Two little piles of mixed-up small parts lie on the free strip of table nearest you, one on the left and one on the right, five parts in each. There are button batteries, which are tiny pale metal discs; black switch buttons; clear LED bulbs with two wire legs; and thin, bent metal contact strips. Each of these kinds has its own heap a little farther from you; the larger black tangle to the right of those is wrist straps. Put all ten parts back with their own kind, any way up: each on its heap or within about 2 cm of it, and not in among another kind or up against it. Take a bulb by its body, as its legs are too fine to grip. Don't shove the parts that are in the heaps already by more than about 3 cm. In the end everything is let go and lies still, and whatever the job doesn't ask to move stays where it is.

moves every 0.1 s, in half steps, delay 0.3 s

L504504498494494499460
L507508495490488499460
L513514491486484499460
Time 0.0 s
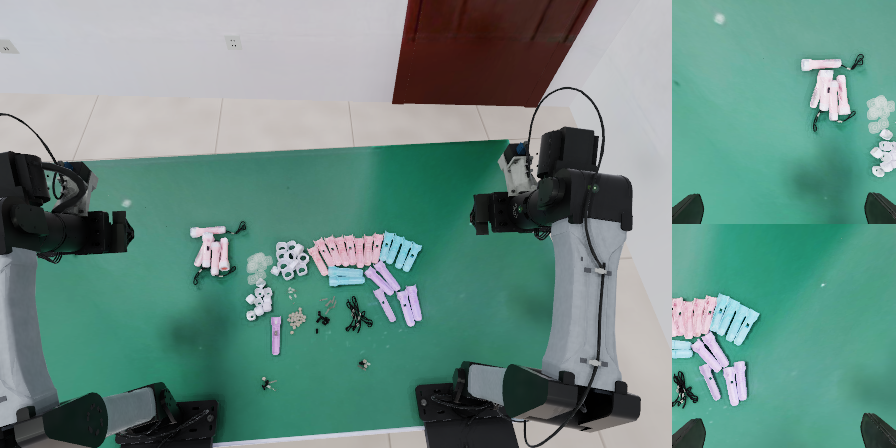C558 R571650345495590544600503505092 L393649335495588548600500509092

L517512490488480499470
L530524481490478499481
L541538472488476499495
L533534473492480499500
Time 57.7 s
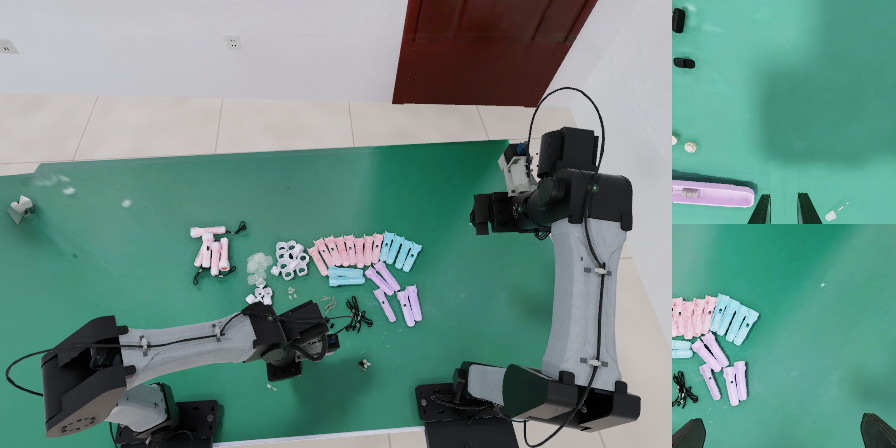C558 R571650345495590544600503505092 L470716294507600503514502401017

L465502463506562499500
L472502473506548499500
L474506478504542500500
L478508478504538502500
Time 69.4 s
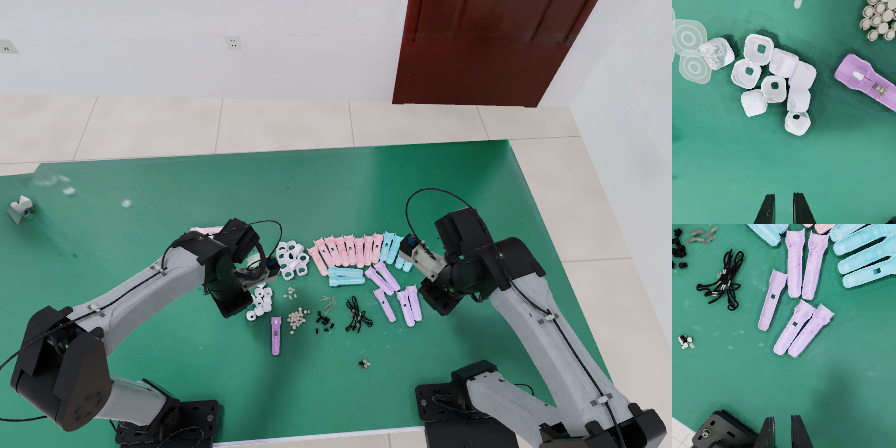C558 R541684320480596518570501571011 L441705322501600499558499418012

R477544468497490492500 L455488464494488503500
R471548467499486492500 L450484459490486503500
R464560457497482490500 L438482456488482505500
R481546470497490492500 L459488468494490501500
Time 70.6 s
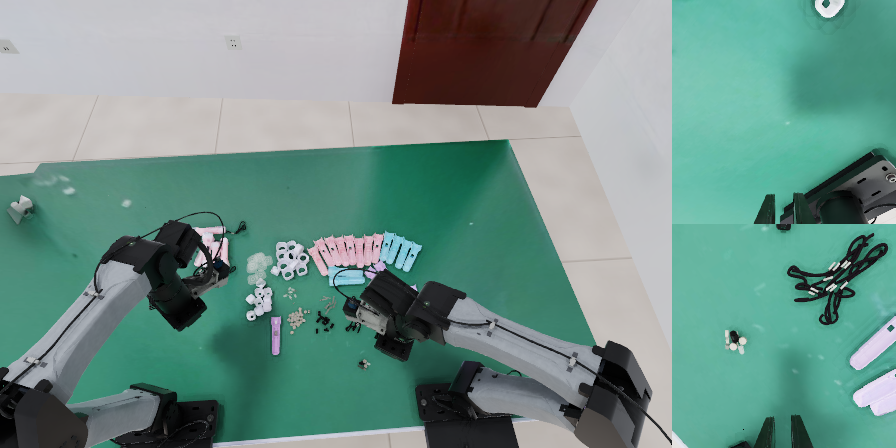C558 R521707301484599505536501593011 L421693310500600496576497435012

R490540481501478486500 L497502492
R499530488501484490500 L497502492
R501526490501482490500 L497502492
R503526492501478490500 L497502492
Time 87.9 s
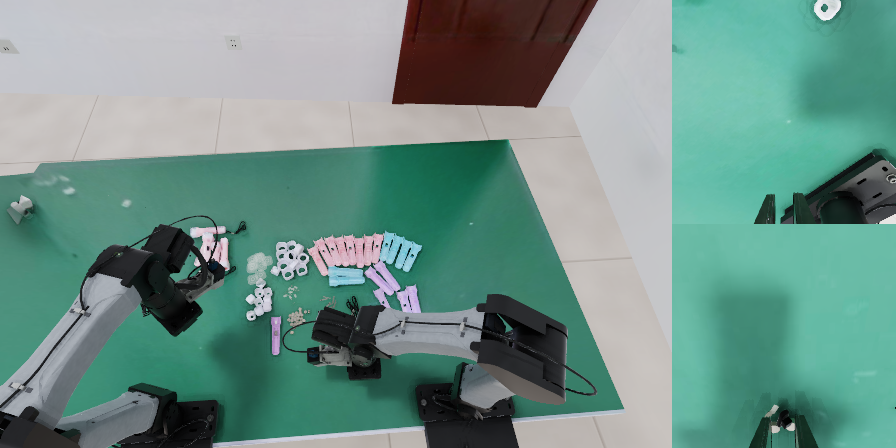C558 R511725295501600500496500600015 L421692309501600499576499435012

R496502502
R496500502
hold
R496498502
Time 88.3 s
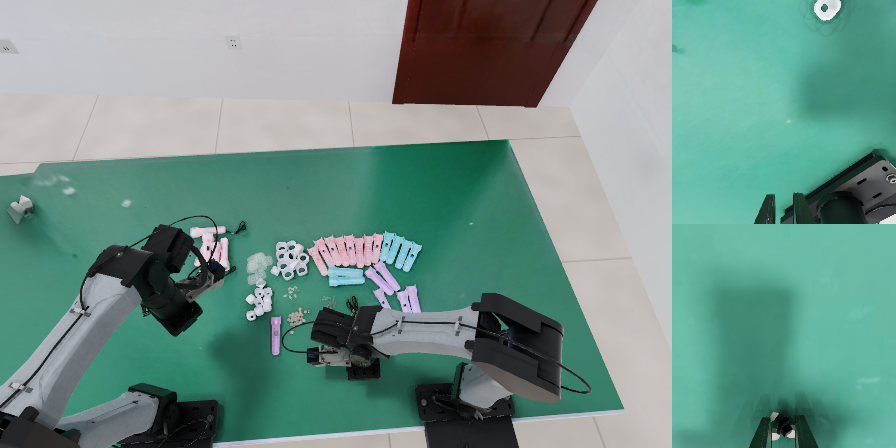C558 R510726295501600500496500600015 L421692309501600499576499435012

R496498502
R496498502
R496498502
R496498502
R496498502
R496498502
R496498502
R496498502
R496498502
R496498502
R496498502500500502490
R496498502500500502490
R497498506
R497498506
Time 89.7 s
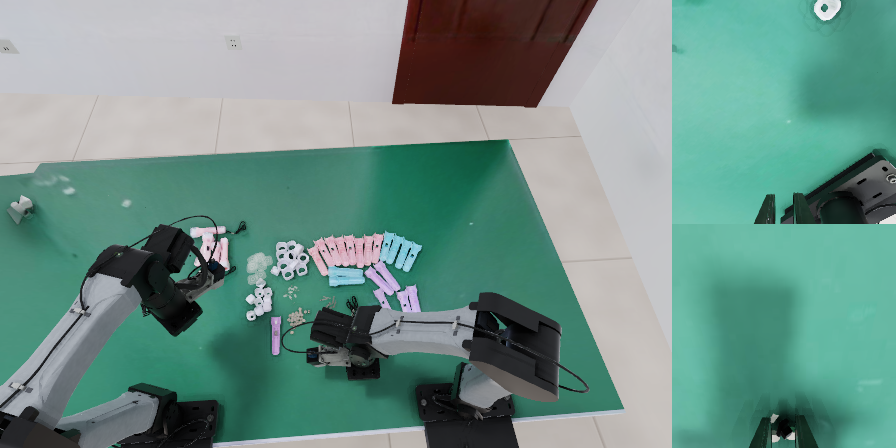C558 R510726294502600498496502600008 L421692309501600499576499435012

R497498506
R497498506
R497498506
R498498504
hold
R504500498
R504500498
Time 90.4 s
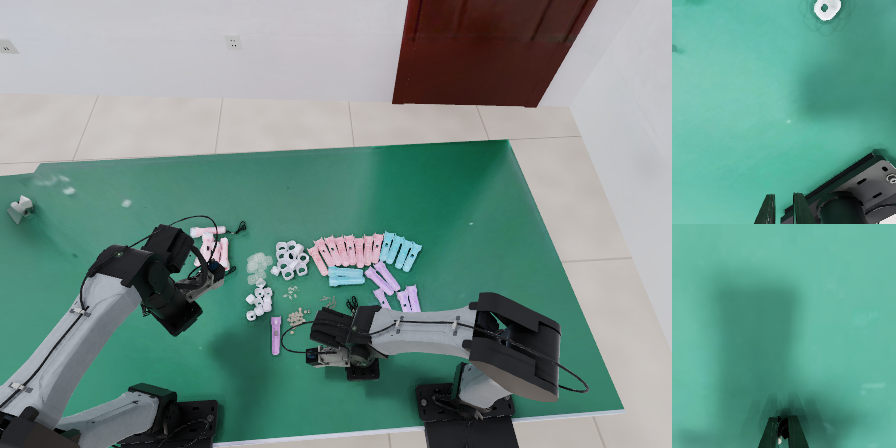C558 R509726295500600499496501600007 L421692309501600499576499435012

R504500498
R504500498
R504500498
R504500498
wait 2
R498492500502500504500
R494486499503500506500
R490476503505500512500
R488468505507500515500
R488468505505502514500
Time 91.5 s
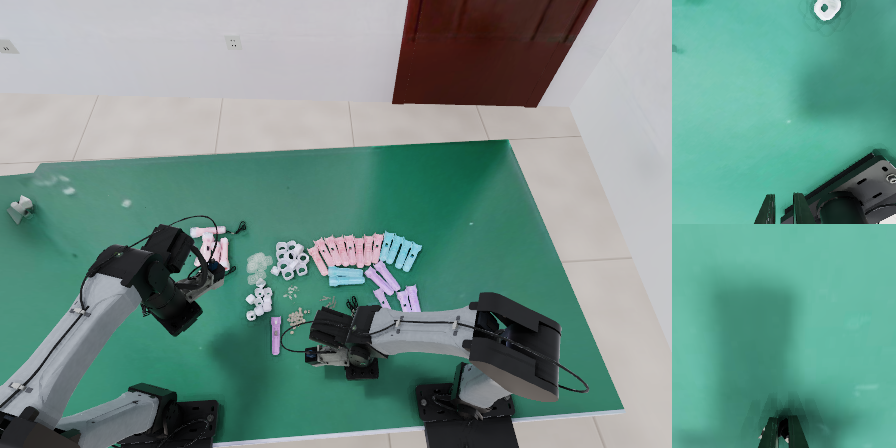C558 R509725295499600500496500600007 L421692309501600499576499435012

R489472505505502512500
R494480503503502508500
R498488502501502506500
R498492502
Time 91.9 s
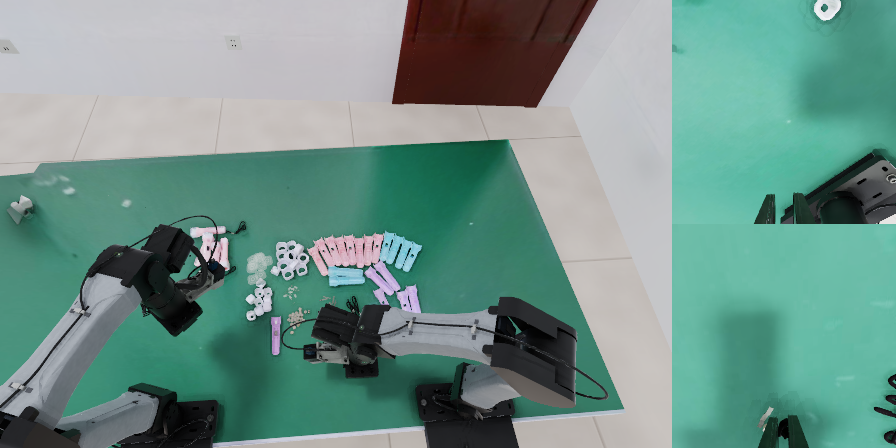C558 R507721296492600503496497600007 L421692309501600499576499435012

R500494500
R502496498
R500496498
hold
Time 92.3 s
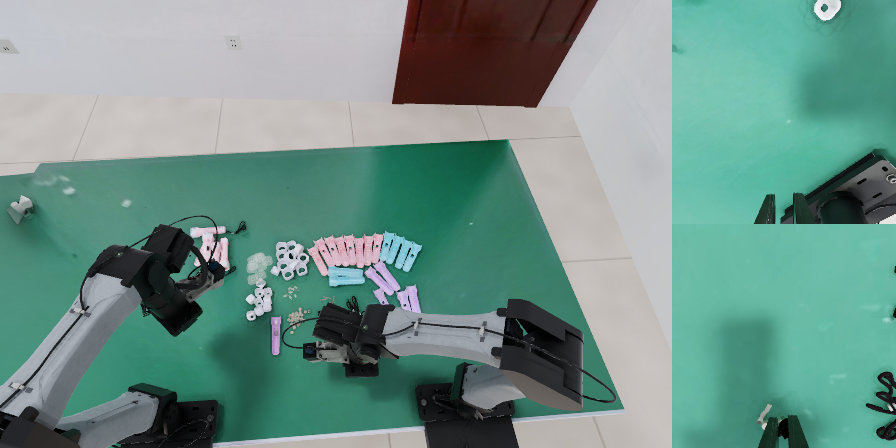C558 R506720296490599503496496600007 L421692309501600499576499435012

hold
hold
hold
R496496504502500502500
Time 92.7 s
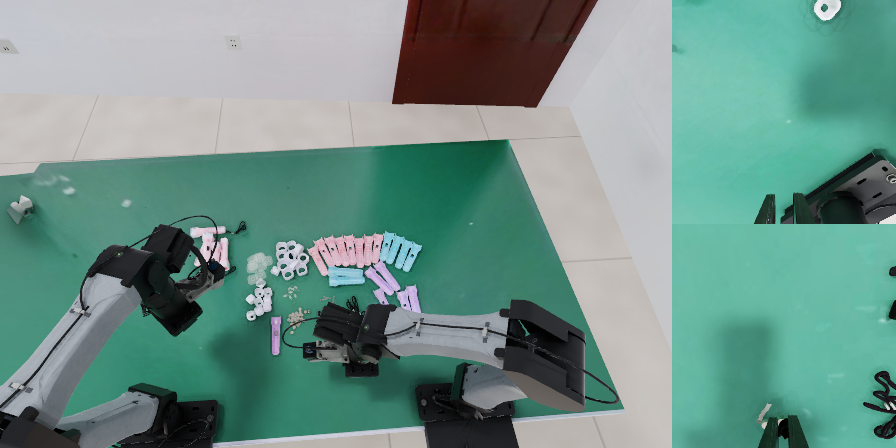C558 R506719296489599504496496600007 L421692309501600499576499435012

R491492509502500504500
R476490524502504504500
R460488537502508504500
R441488553502512502500
R434494560500516498500
R445498553498516496500
R445500555498518496500
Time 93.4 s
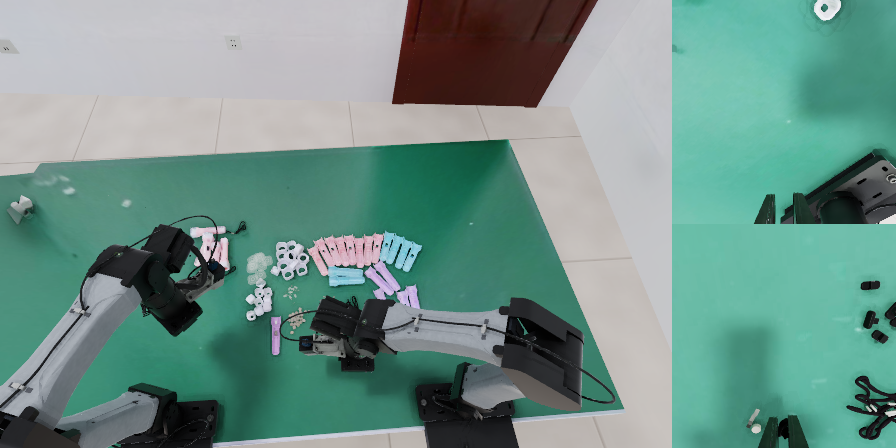C558 R501717301487599505500495600007 L421692309501600499576499435012

R445502555496518496500
R454506546498516496500
R462514541497516494500
R467520535495514491500
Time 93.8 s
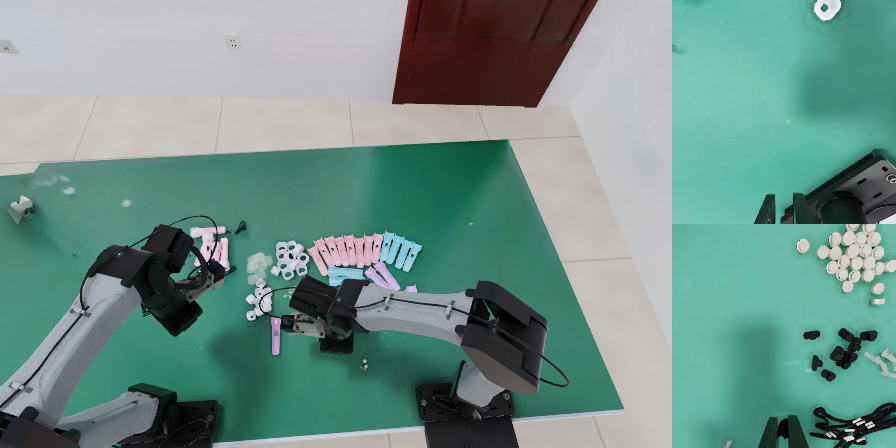C558 R492716309489599505509496600007 L421692309501600499576499435012

R469524535495514489500
R478520524497510494500
R487522515497508494500
R495526512497508492500
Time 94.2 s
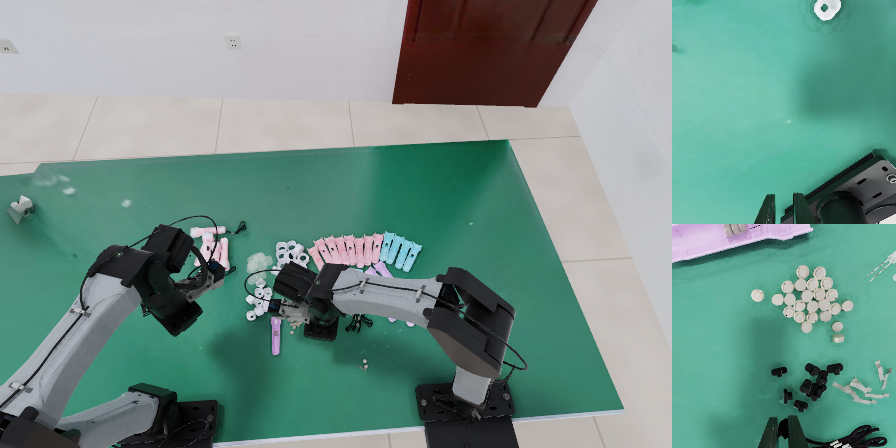C558 R486717315493600503515498599007 L421692309501600499576499435012

R495530510495508489500
R497532508495508489500
R495524510497508494500
R497522508497506494500
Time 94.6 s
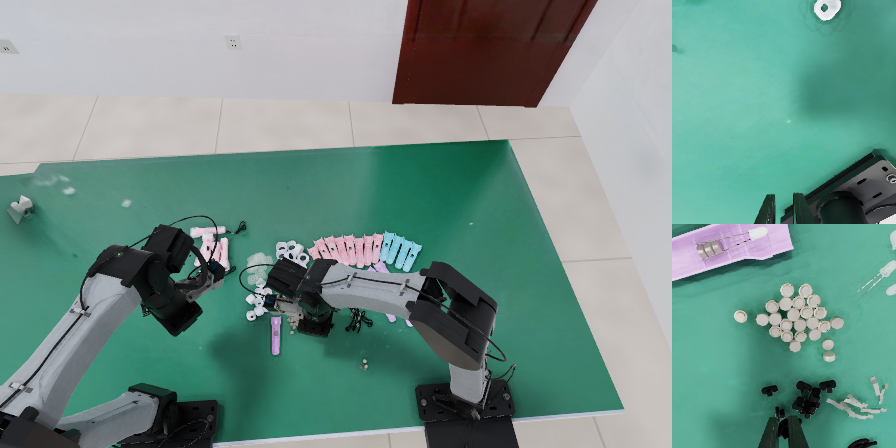C558 R486720316497600502518499598007 L421692309501600499576499435012

R497524506497504494500
R498526504497504494500
R498522504499502494500
R497516506
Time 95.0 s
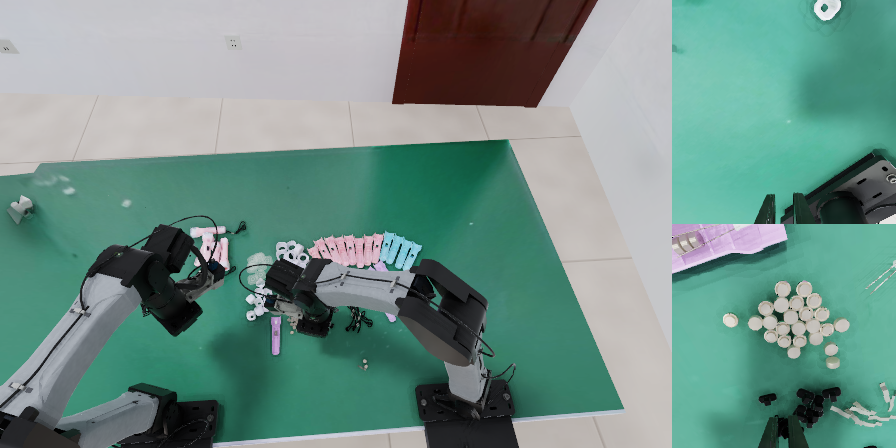C558 R486722316499600500521500598007 L421692309501600499576499435012

R495512506
R495512506
R495512506
R495512506
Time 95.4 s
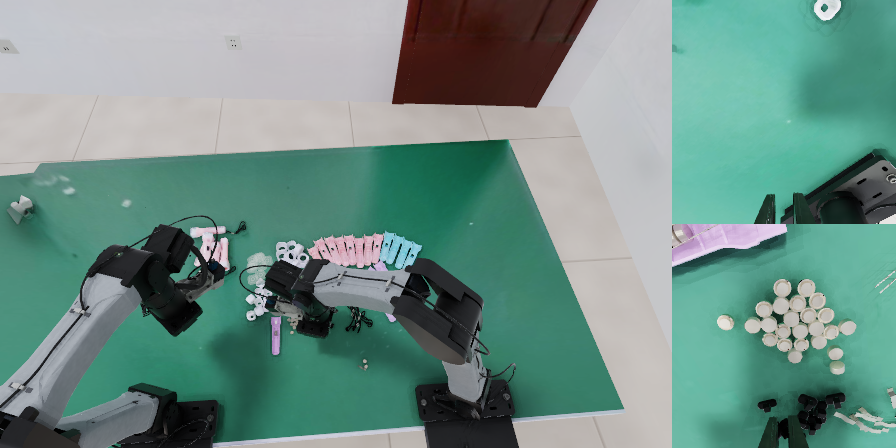C558 R486723316501600499521500598007 L421692309501600499576499435012

R497510506
R498506504
R500502504
hold
hold
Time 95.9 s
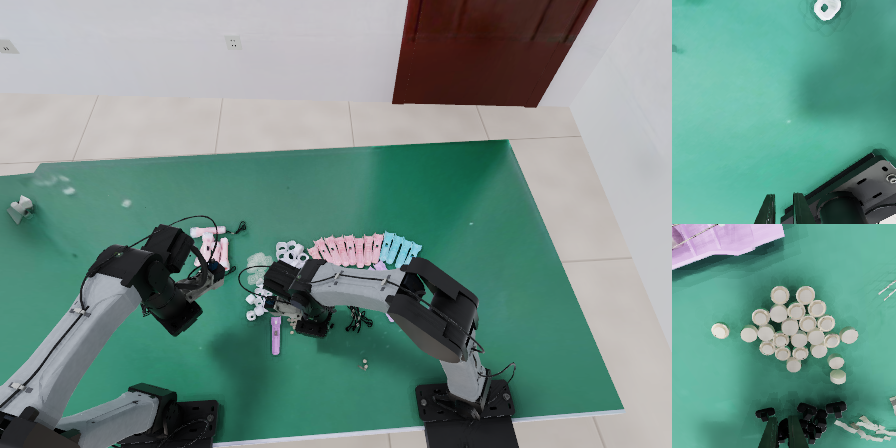C558 R486724316502600499521500598007 L421692309501600499576499435012

hold
R500500500500500500507
R500502500500500500507
R500500500500500500505
hold
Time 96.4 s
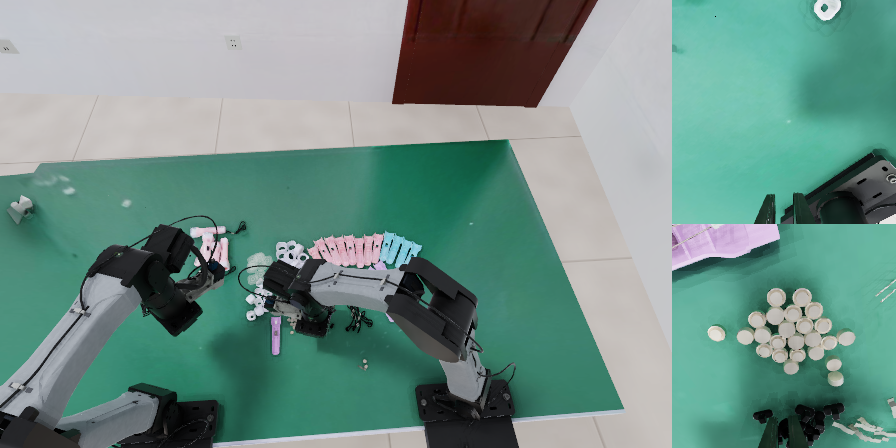C558 R486724316502600500522500598009 L421692309501600499576499435012

hold
hold
R498492502500500504500
R494484503501500506500
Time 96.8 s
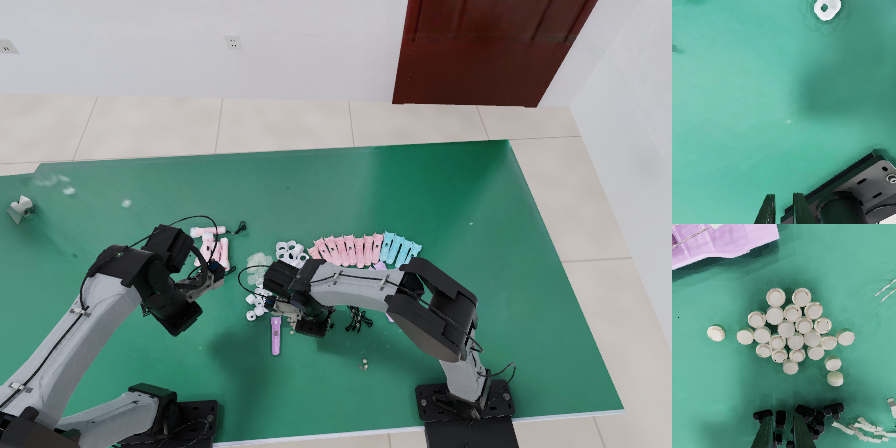C558 R486724317502600500522500598013 L421692309501600499576499435012

R498470500503512510500
R498454496505522514500
R516450483503536516500
R531454473501544516500
R546472462497550512500
R550484456495552508500
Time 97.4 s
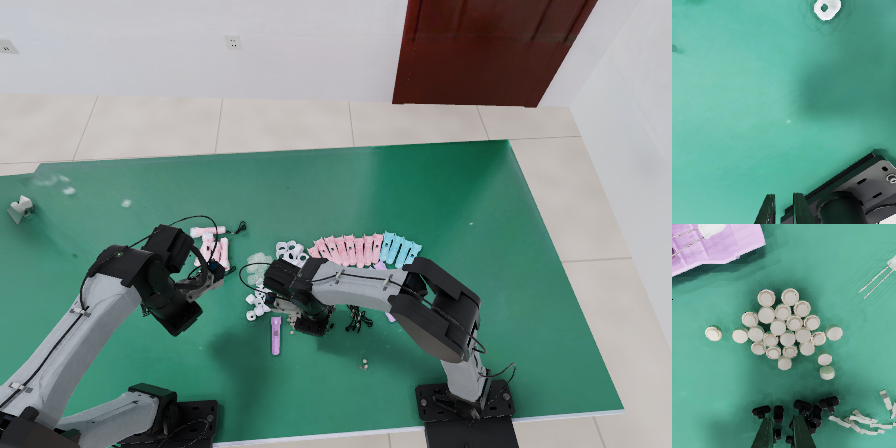C558 R486721317498600501530499595013 L421692309501600499576499435012

R555492453493554507500
R552492455493554507500
R551494452493554507500
R549494450493552507500
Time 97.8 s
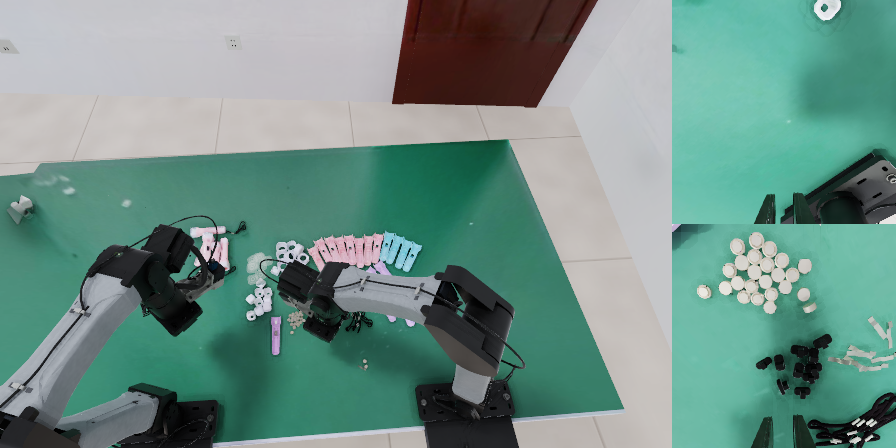C558 R493718313496600502553500585013 L421692309501600499576499435012

R549496448493552507500
R551498448493552507500
R547502452495550508500
R542504456495546506500
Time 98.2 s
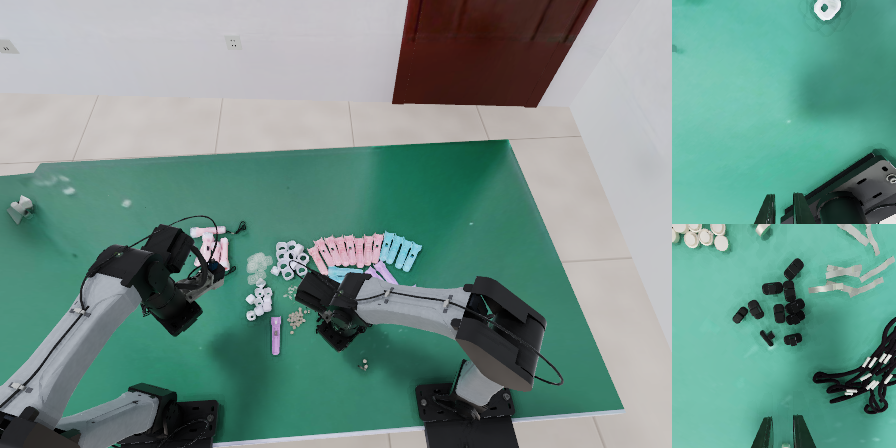C558 R502717307495600502574502567013 L421692309501600499576499435012

R534504463496538504500
R529508469494532501500
R527510472496526502500
R527510472496522500500
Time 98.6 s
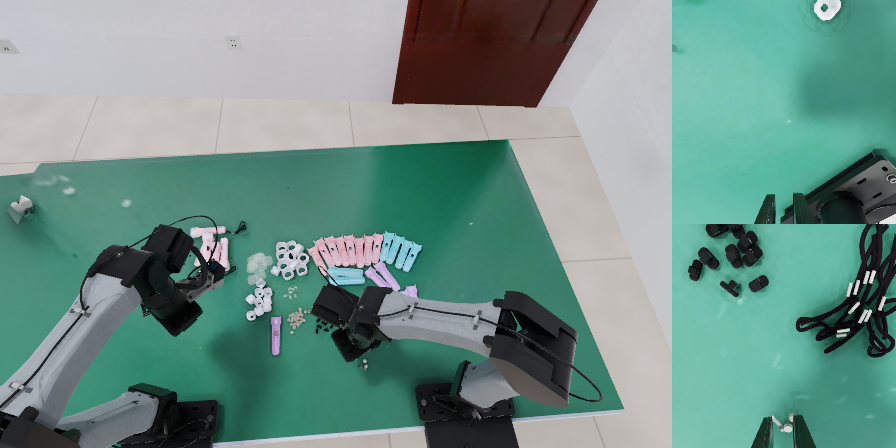C558 R508717302493600503587505548013 L421692309501600499576499435012

R524510474496518502500
R518506480498514502500
R516512483498508500500
R511516485496506498500
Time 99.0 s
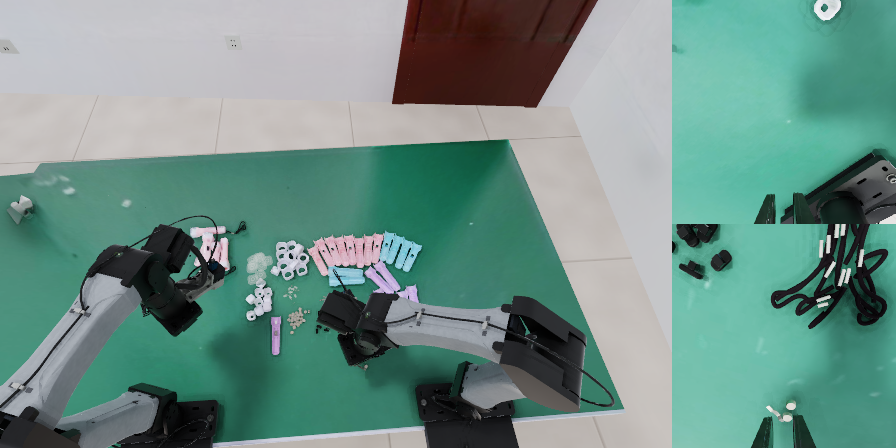C558 R511718300494600502593505536013 L421692309501600499576499435012

R511518485
R513516485
R514516483
R514514483
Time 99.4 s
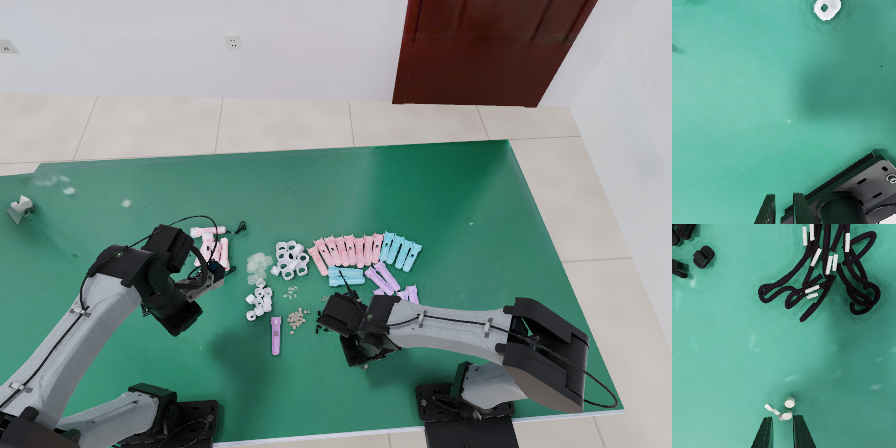C558 R511719299494600502595505532013 L421692309501600499576499435012

R513514485
R513514485
R513514485
R511510487
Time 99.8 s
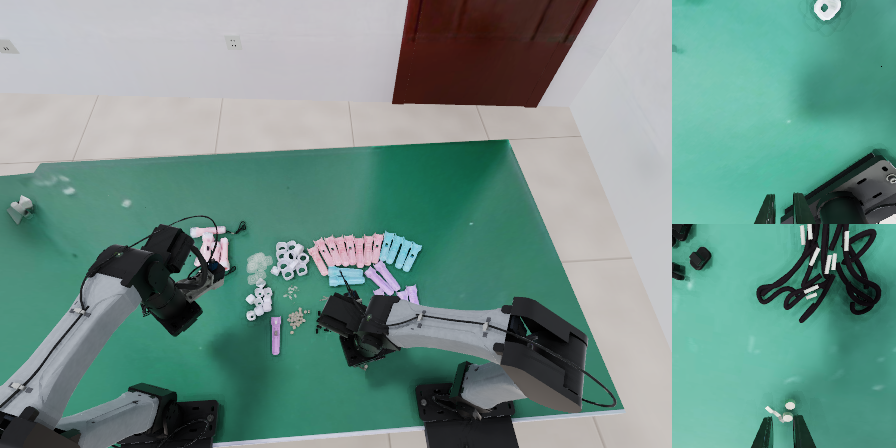C558 R511719299494600502595505531013 L421692309501600499576499435012

R505504492
R500500496
R498498498
hold
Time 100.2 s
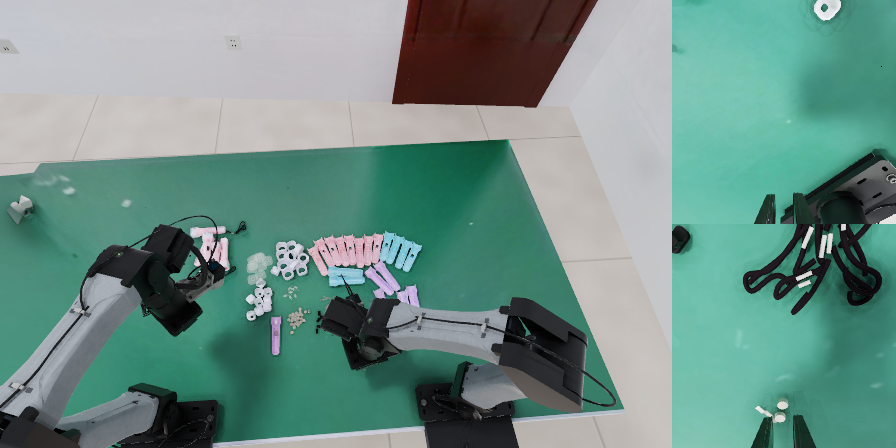C558 R513721298496600501595503532013 L421692309501600499576499435012

hold
hold
hold
hold
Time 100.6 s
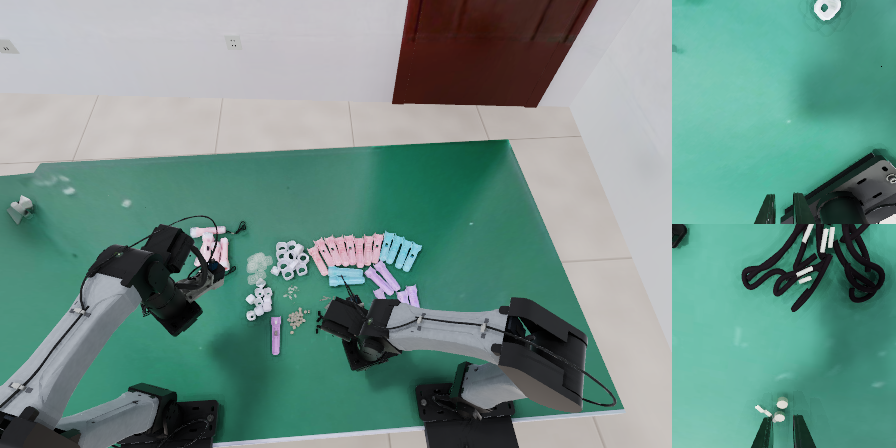C558 R513721297496600500595504532013 L421692309501600499576499435012

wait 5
R500508498498500496500
R500514496
R502520496497500494500
R506522497497500490500
R508526497495500489500
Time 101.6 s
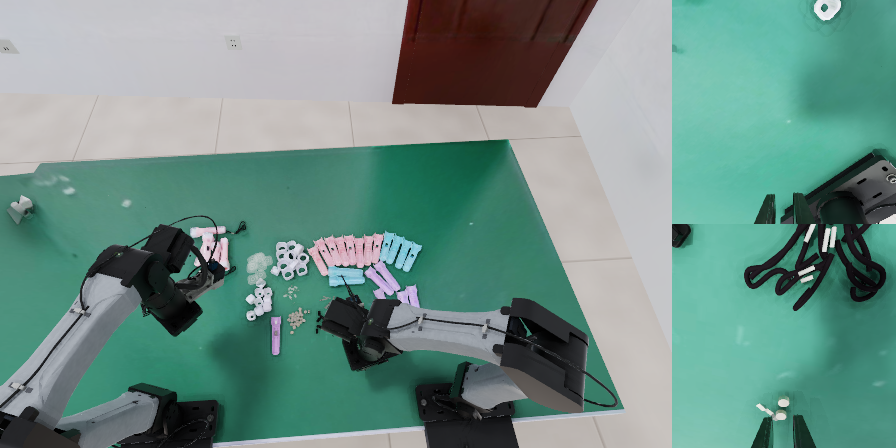C558 R512721297495600501595505532013 L421692309501600499576499435012

R506526497495500489500
R506520497497502492500
R504518498497502492500
R502516498499502494500
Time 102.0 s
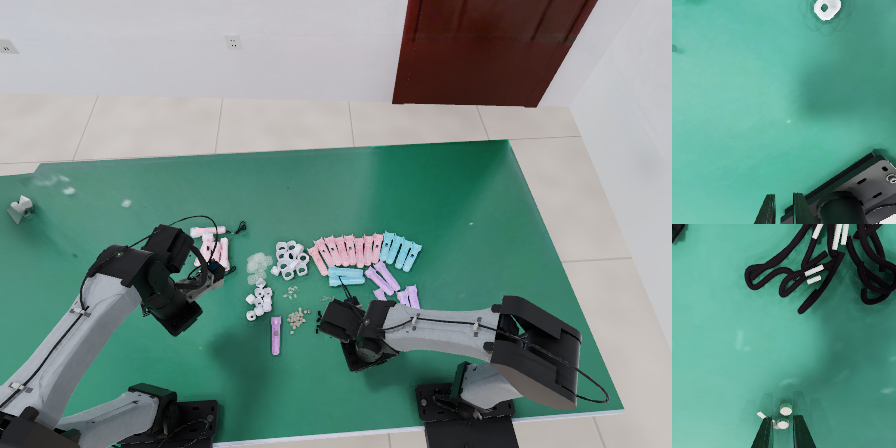C558 R512724297497600499595503532013 L421692309501600499576499435012

R502514500499500494500
R502512500
R504510500
R504510500
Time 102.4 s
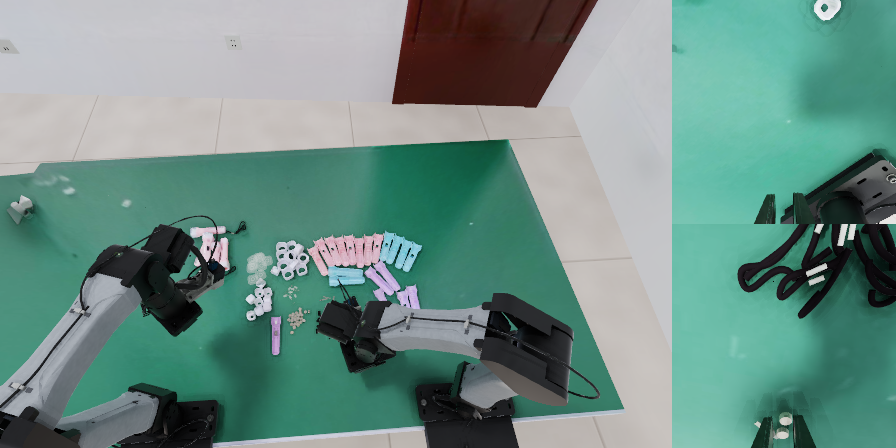C558 R512725297499600499595502532013 L421692309501600499576499435012

R504510500
R504510500
R502506500
hold
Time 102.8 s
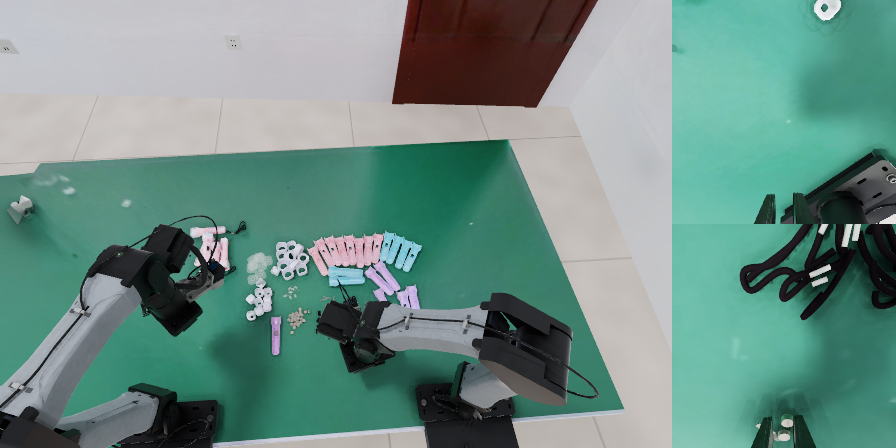C558 R512725297499600498595501532013 L421692309501600499576499435012

hold
hold
R500500502500500500492
R500500502500500500492
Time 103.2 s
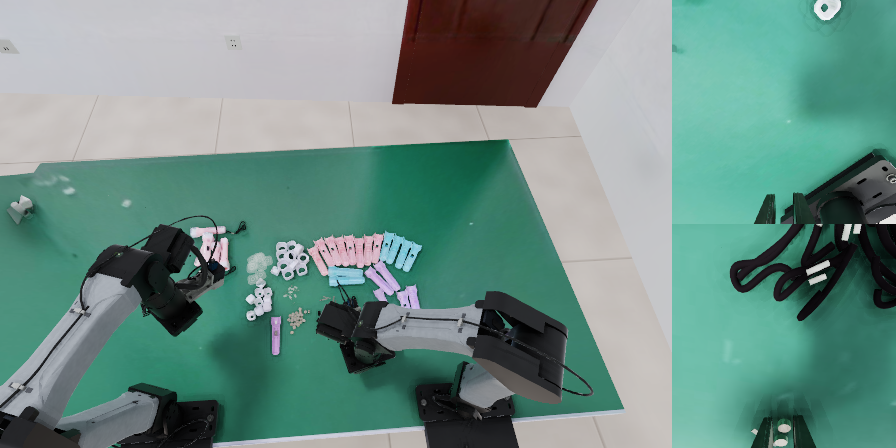C558 R513726297501600498595500532013 L421692309501600499576499435012

hold
hold
hold
hold
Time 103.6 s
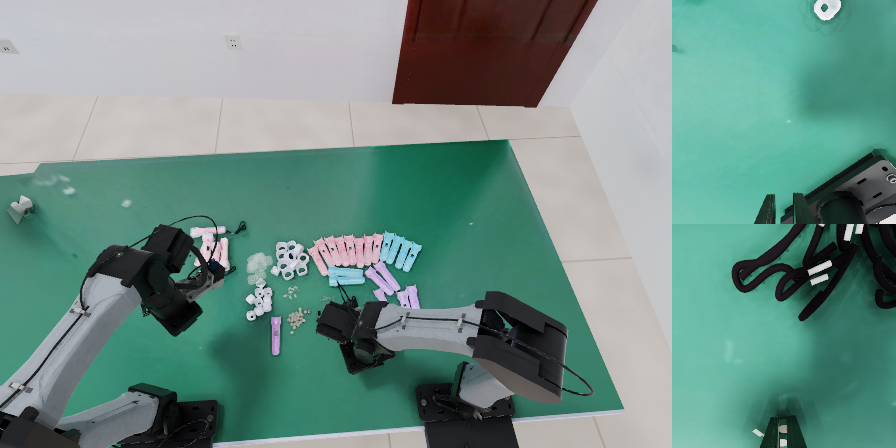C558 R513726297500600498595500532006 L421692309501600499576499435012

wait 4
R496492502502500504500
R492486503503500506500
R481470508507498515500
R471454513510494523500
R449444527512488523500
R432444540512480521500
R430452542510478517500
R432468546507476507500
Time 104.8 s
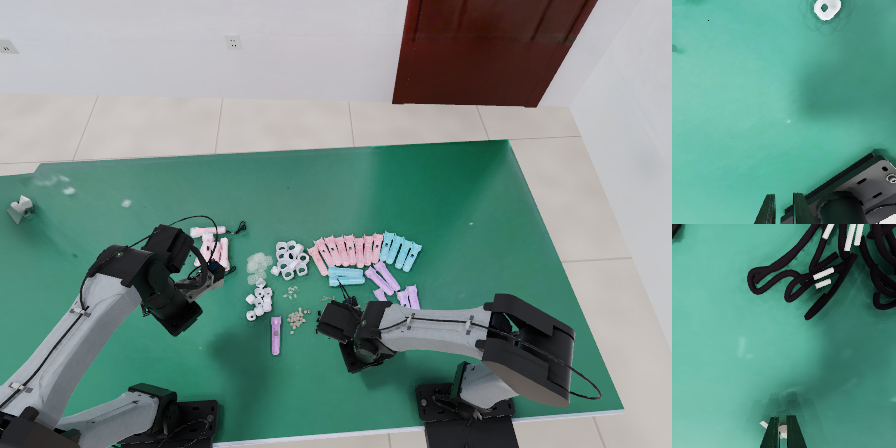C558 R510723298495600500594505533006 L421692309501600499576499435012

R430482546504474498500
R421486551504472498500
R419486553504470498500
R421484553504470500500
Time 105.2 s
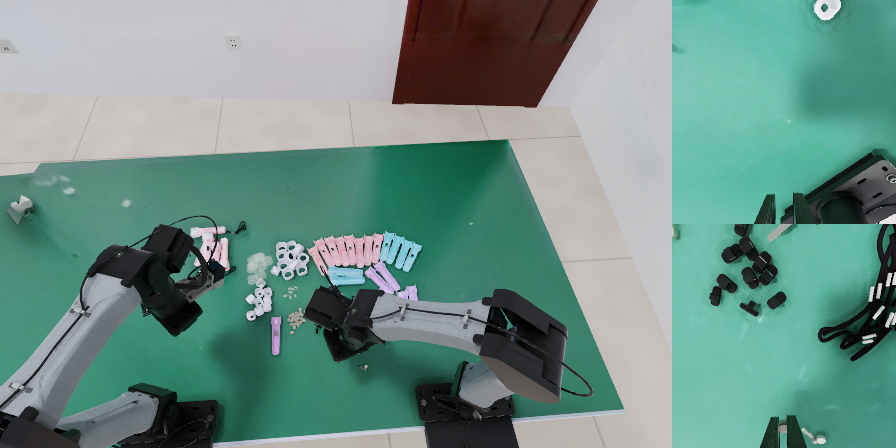C558 R499718304491600502590508542006 L421692309501600499576499435012

R423484551506470501500
R423484551504470500500
R423484551504470500500
R436488544504476502500
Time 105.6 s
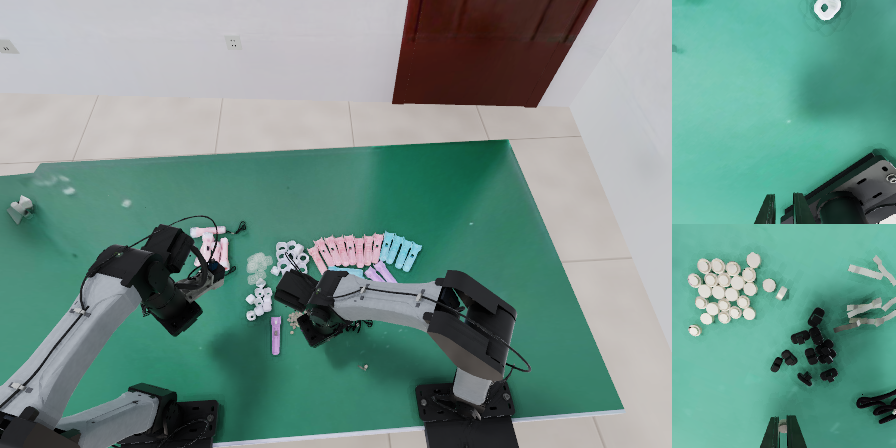C558 R486718312493600502584505553006 L421692309501600499576499435012

R436490544504476500500
R438490542504476500500
R446492537504480502500
R459498530502480500500
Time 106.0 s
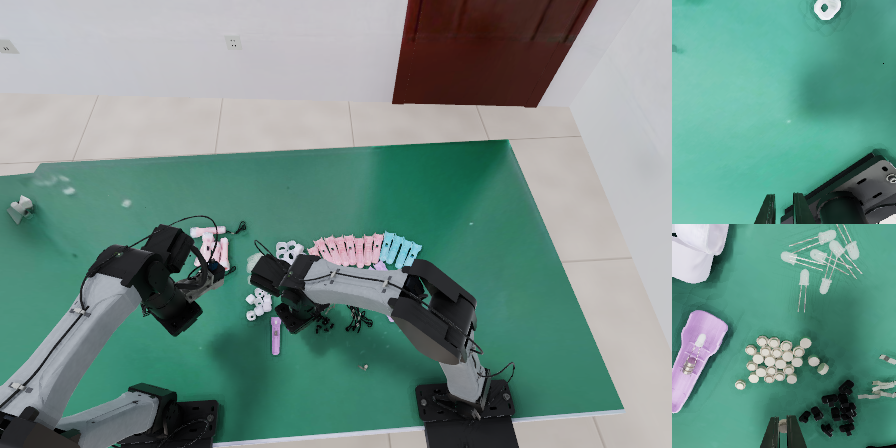C558 R476718318495600501578503563006 L421692309501600499576499435012

R467504527502482496500
R465510527500484498500
R478506520502488498500
R487504515502490498500
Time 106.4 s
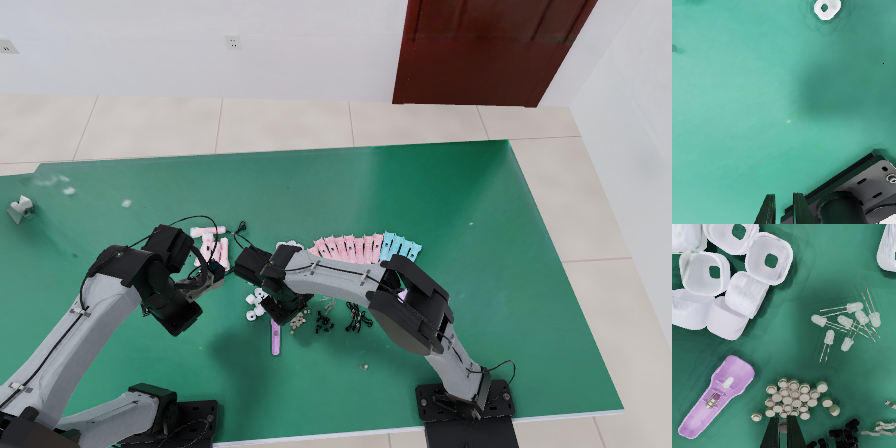C558 R468719323496600500572502569006 L421692309501600499576499435012

R491504511500490498500
R493508511500490498500
R495510510500490498500
R495504510502494500500
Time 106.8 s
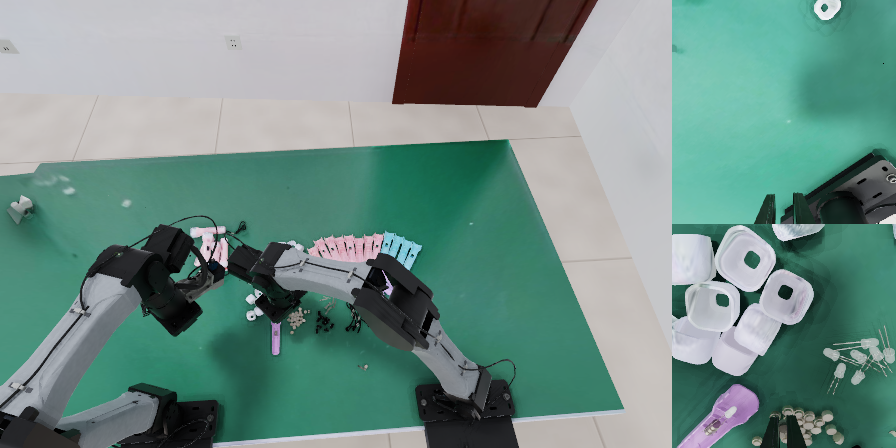C558 R466722324499600499569501572006 L421692309501600499576499435012

R495502510502494500500
R495502508500496500500
R497506508
R495502508
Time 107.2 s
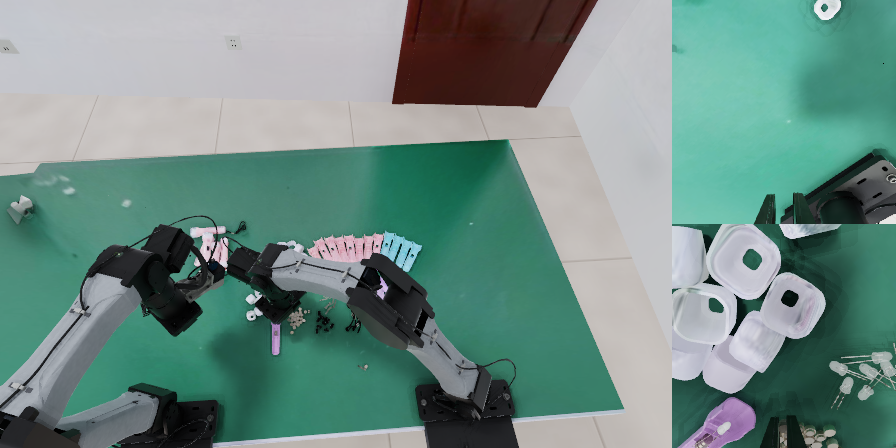C558 R466724324501600498567501574006 L421692309501600499576499435012

R495496508
R495494508
R495494508
R495494508
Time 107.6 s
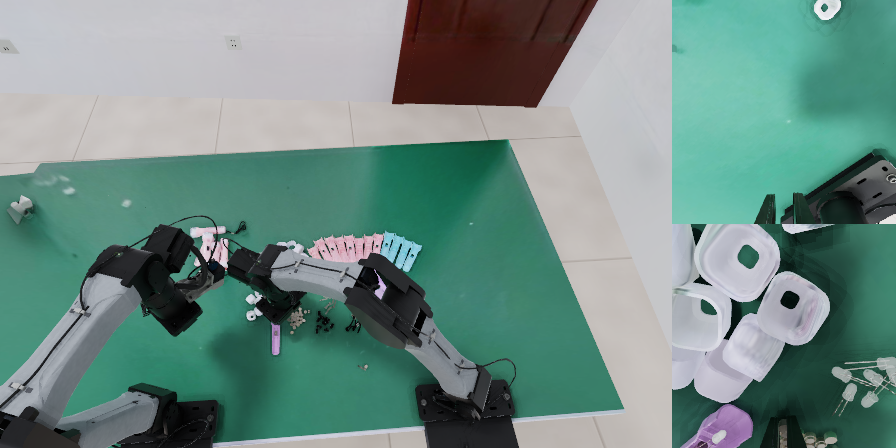C558 R467726324502600498567500574006 L421692309501600499576499435012

R493494507
R495496506
R496498502
hold
hold
